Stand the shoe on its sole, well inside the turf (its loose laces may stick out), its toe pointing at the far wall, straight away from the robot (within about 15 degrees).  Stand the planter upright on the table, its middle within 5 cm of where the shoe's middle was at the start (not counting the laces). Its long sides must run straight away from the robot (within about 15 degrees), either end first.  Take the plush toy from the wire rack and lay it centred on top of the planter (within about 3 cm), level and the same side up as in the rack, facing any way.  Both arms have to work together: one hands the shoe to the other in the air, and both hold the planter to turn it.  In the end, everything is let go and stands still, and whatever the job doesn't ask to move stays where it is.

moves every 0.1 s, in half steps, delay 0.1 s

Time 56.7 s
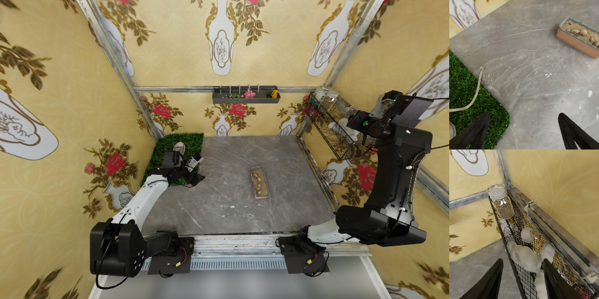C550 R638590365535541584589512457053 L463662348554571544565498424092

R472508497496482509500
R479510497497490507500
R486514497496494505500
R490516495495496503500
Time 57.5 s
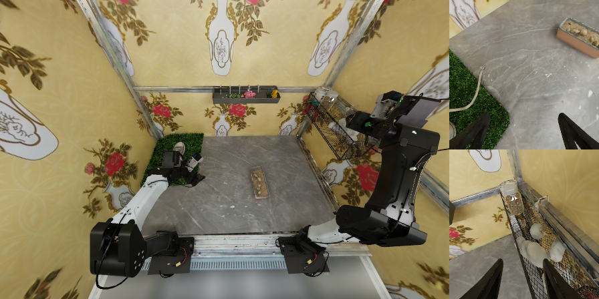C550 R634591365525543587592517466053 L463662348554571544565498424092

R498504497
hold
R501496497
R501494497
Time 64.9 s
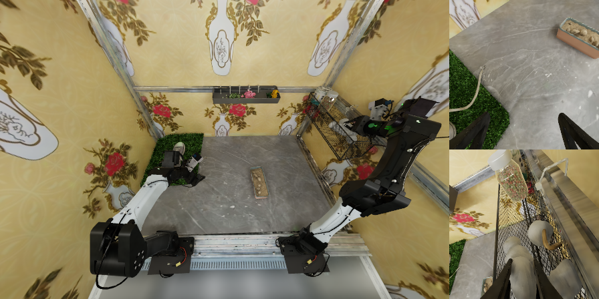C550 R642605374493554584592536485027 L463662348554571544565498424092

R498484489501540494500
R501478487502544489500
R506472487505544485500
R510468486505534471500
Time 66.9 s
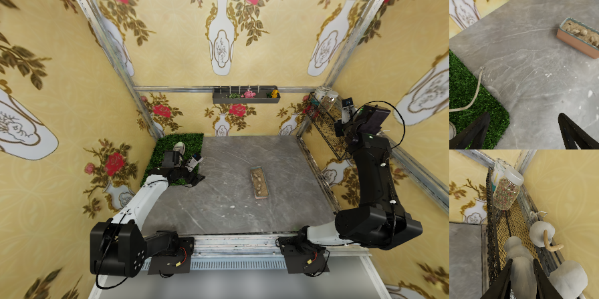C550 R638598374552530580576441473027 L463662348554571544565498424092

R501430480519504478500
R497432481521504484500
R497434481521502489500
R495434482521502489500
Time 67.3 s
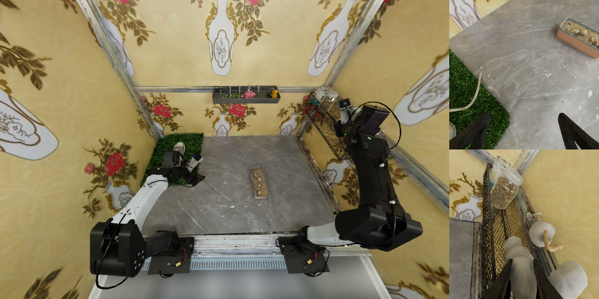C550 R639597373555527579571435473027 L463662348554571544565498424092

R495436484521502492500
R495448489519502493500
R498468497512500497500
R498488504506500498500
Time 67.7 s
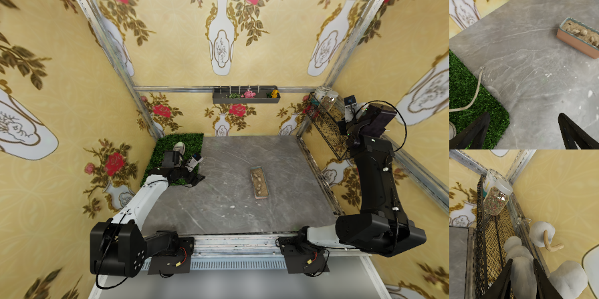C550 R639590370556518580568434468027 L463662348554571544565498424092

R500504507
R499508506
R500510504
R502512503
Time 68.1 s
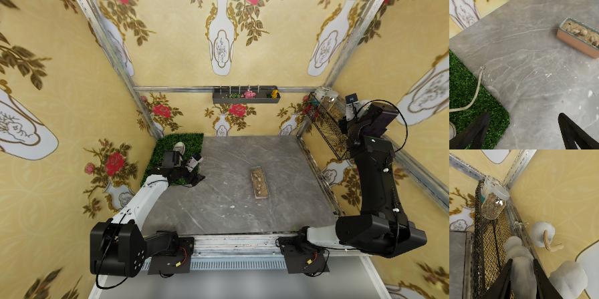C550 R638588371556516581567434466027 L463662348554571544565498424092

R502510503
R502510503
R502508503
R502508503
R502508503
R501508502
R501506502
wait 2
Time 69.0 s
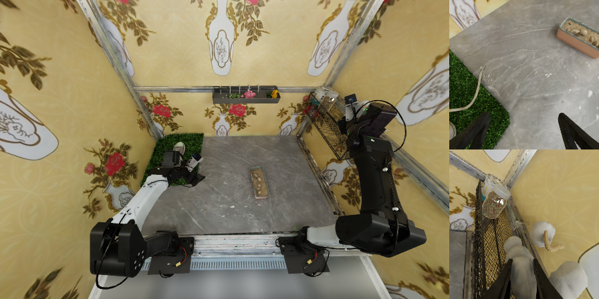C550 R639589371556516581567434466027 L463662348554571544565498424092

R492492498500496496500
R482480497502492489500
R468466494503488482500
R454450491505484475500
R436428486516478480500
R426414481524470489500
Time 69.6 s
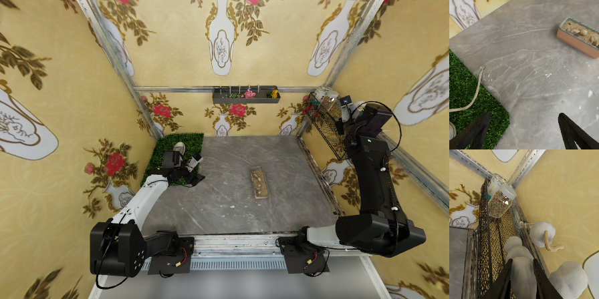C550 R635590372554517582566431471027 L463662348554571544565498424092

R415410478530464502500
R407418481532458513500
R389440476524456523500
R372458468514456526500
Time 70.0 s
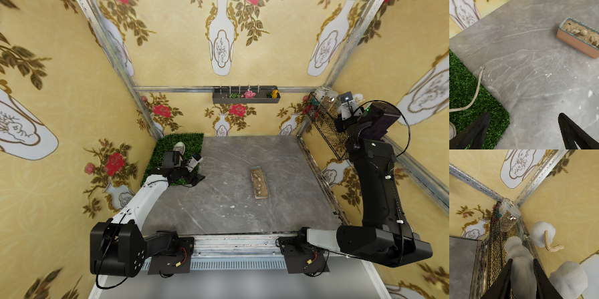C550 R623580370539508592573436475027 L463662348554571544565498424092

R353492452498458530500
R344526438484460531500
R356572438469458537500
R372610442455454541500
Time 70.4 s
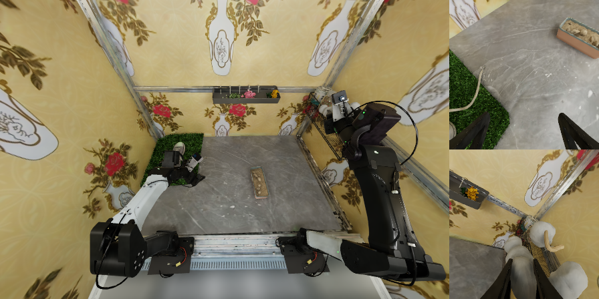C550 R598580364515513598585448494027 L463662348554571544565498424092

R389642452447452543500
R390658459445450544500
R387662456446448546500
R382648452452446547500
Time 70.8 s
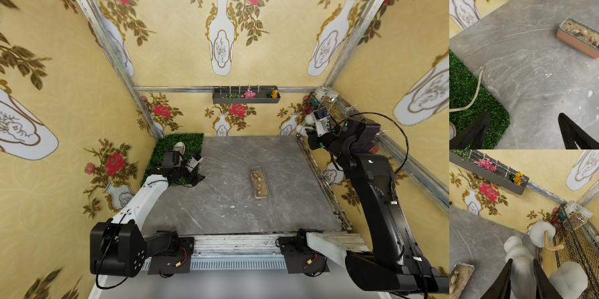C550 R584605359490540591592469524027 L463662348554571544565498424092

R381632451456446550500
R379624449459444550500
R379620449459444550500
R381618451460444549500
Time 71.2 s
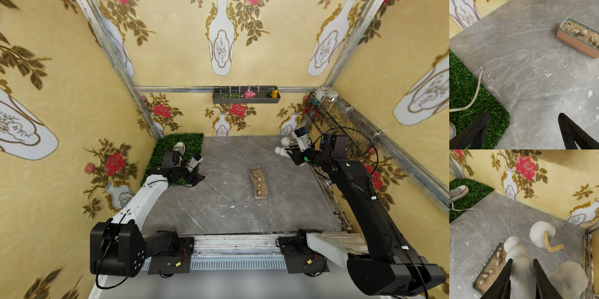C550 R570627353463555575588495547027 L463662348554571544565498424092

R383612458461444551500
R388608462463446550500
R407588469473454543500
R422572474485462536500
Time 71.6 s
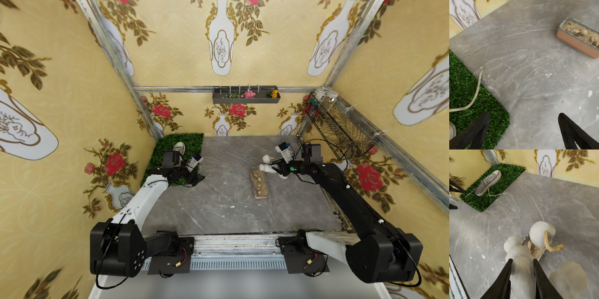C550 R555650347436561548573528562027 L463662348554571544565498424092

R442560483498476527500
R453558490506484520500
R465556497509488513500
R472552504509492511500
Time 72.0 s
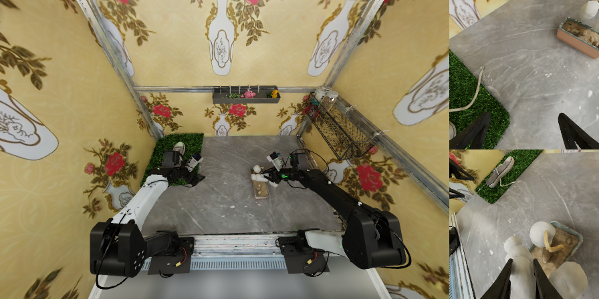C550 R547666343426557536564540566027 L463662348554571544565498424092

R478536507511492510500
R483524506510494508500
R485516507510494508500
R488516503509494506500
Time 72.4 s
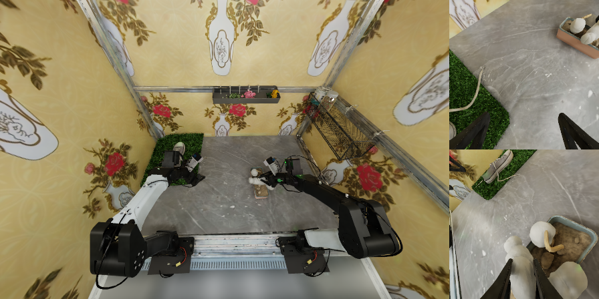C550 R546675344425555537563540567027 L463662348554571544565498424092

R489518498506494506500
R488518496504492507500
R489508498504492507500
R490502495503494505500
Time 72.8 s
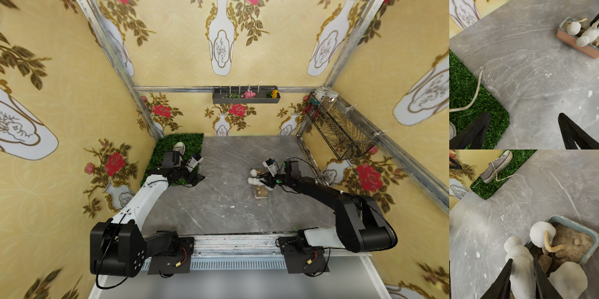C550 R545678345425554538562539568027 L463662348554571544565498424092

R492502491500494504500
R492502488498494504500
R492500488498494504500
R492500488498494504500
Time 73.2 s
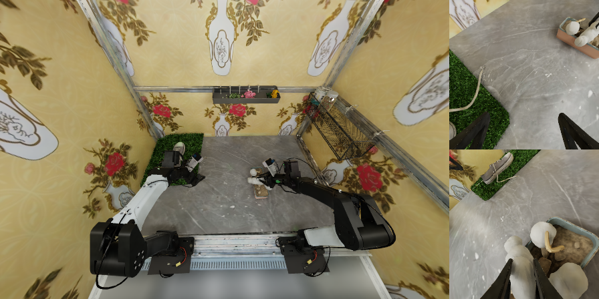C550 R545678346424553538562538569027 L463662348554571544565498424092

R492502488498494504500
R494502490498496504500
R495502492
R496502493
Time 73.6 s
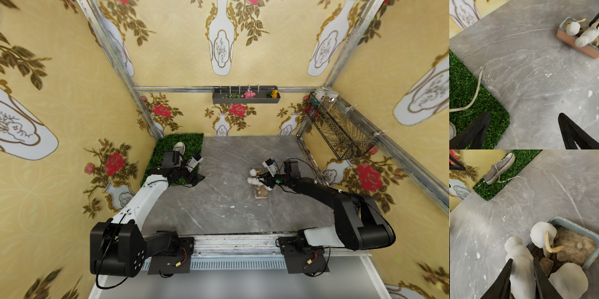C550 R545678345423552537560539569027 L463662348554571544565498424092

R497502495
R500502496
hold
hold
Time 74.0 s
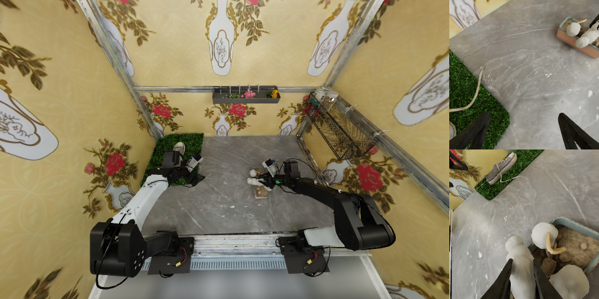C550 R544678344422552536559540570027 L463662348554571544565498424092

hold
hold
R503502501499500498523
R503502501499500498523
R503502501499500498514
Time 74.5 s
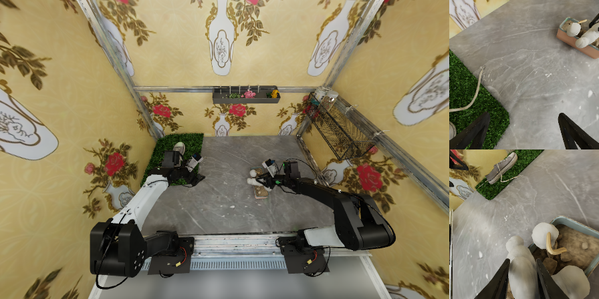C550 R544678344422552536559541570042 L463662348554571544565498424092

hold
R500498504
R500498504
R507480503
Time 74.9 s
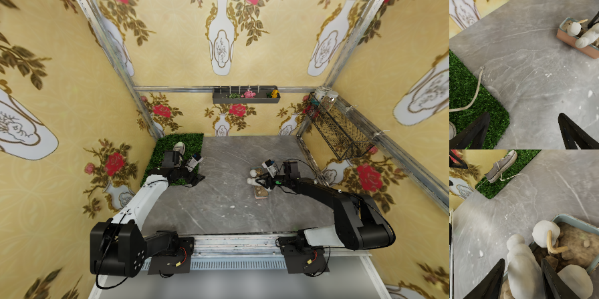C550 R544679343422552535559541569049 L463662348554571544565498424092

R512462500
R531420492
R546380487507500500500
R554370480508500502500
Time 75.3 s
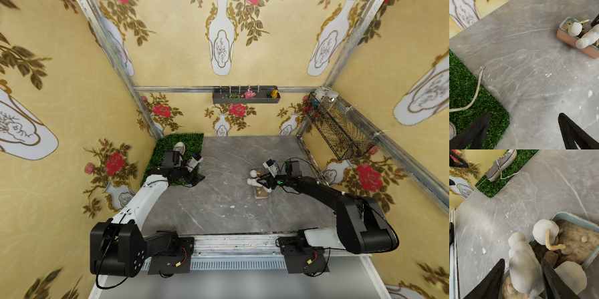C550 R547675343423554535560541569049 L463662348554571544565498424092

R548388467
R532432461494494502500
R520458464489494502500
R506474472492494503500
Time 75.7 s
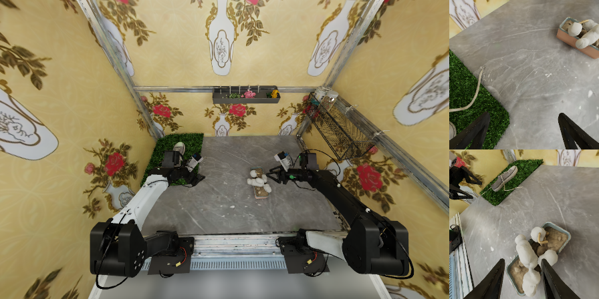C550 R555659341424553538561538569049 L463662348554571544565498424092

R500478481498494504500
R498478489
R498476497505498504500
R499474503507500503500
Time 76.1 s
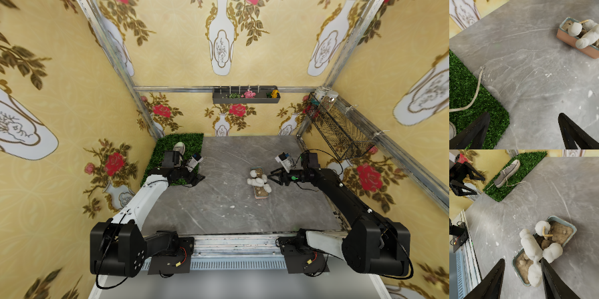C550 R555659338423554534560541569049 L463662348554571544565498424092

R500474504507500503500
R500476504507500503500
R501482502
R499492498
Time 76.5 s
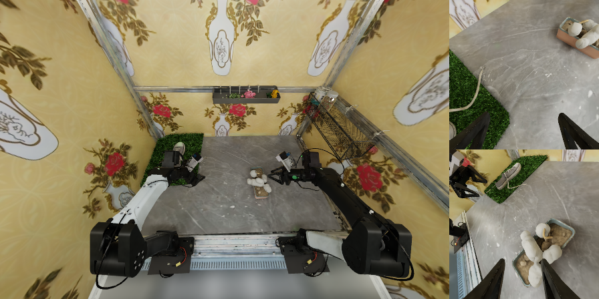C550 R555656339423553535559540570049 L463662348554571544565498424092

hold
hold
hold
hold
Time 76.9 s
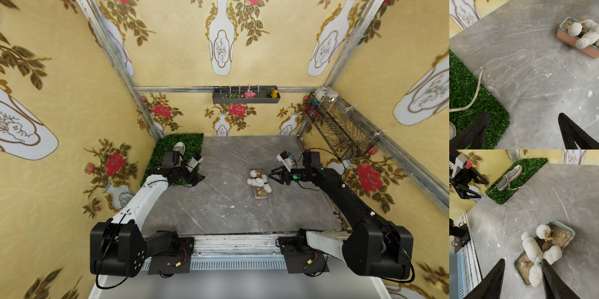C550 R555655339422552535559540570049 L463662348554571544565498424092

hold
hold
hold
hold
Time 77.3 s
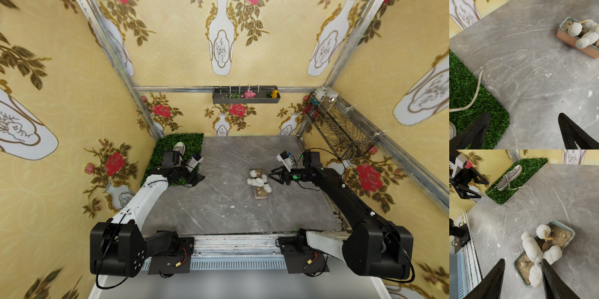C550 R555655339422552535559540570049 L463662348554571544565498424092

hold
hold
hold
hold
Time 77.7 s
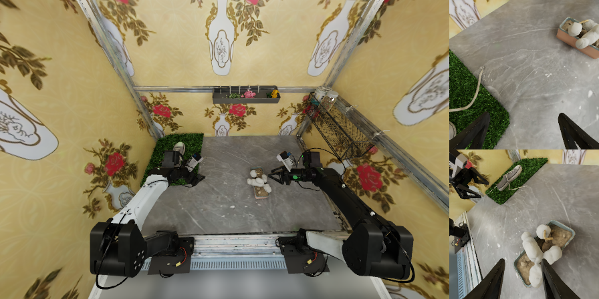C550 R555655339422552535559540570049 L463662348554571544565498424092

hold
hold
hold
hold
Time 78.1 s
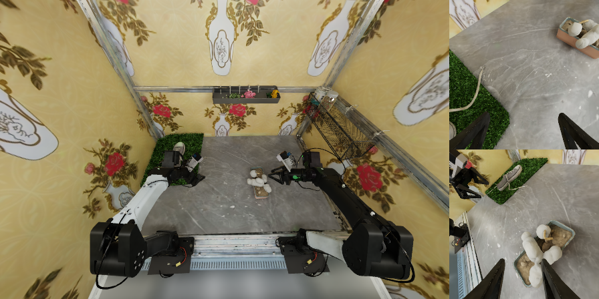C550 R555655339422552535559540570049 L463662348554571544565498424092

done
